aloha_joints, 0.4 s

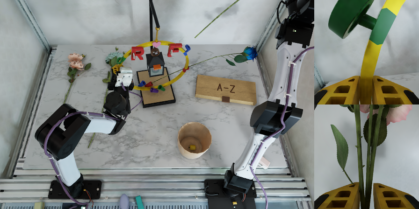R joints -16 117 137 6 -19 54, 552 -417 589, 91 6 41, 33 -68 -65, 12. L joints -35 103 42 78 -43 27, 423 135 241, 97 14 20, 19 -95 -25, 10. Camera -158 -9 950, 50 -1 -87, -1 -100 1
[-0.619, 1.803, 0.741, 1.358, -0.755, 0.475, 0.11, -0.272, 2.038, 2.388, 0.097, -0.337, 0.943, 0.13]

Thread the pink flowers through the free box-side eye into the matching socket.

[-0.619, 1.803, 0.741, 1.358, -0.755, 0.475, 0.00, -0.261, 2.060, 2.329, 0.098, -0.338, 0.938, 0.00]
